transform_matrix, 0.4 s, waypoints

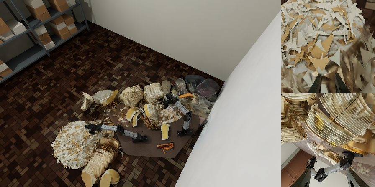R 320 -15 291, 7 69 -72, -73 -45 -51, 61. L 152 925 171, 16 63 -76, 92 -37 -11, 24. Camera -552 382 1973, 55 -8 -83, -15 -99 0
right matrix: 0.678 -0.731 0.075 0.320 -0.564 -0.453 0.691 -0.015 -0.471 -0.511 -0.719 0.291; gripper: 0.061
left matrix: 0.350 0.923 0.157 0.152 0.681 -0.366 0.634 0.925 0.643 -0.115 -0.757 0.171; gripper: 0.024

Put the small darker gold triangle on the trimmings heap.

right matrix: 0.686 -0.724 0.073 0.320 -0.558 -0.458 0.692 -0.014 -0.468 -0.515 -0.718 0.291; gripper: 0.062
left matrix: 0.356 0.921 0.160 0.153 0.685 -0.373 0.626 0.938 0.636 -0.114 -0.763 0.142; gripper: 0.018
